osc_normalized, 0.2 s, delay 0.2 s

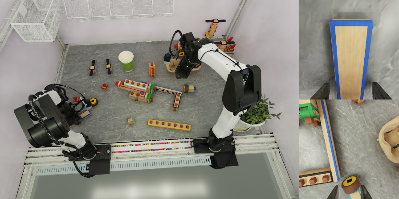R 352 -163 136, 17 23 -96, 87 -49 3, 29. L 184 401 16, 1 -1 -100, -84 -54 0, 54. Camera -163 7 844, 47 -1 -88, -6 -100 -2

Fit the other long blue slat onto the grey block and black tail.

[0.000, 0.000, 0.000, 0.000, 0.000, 0.000, 0.35, 0.002, 0.006, 0.002, 0.003, -0.005, 0.011, -0.11]
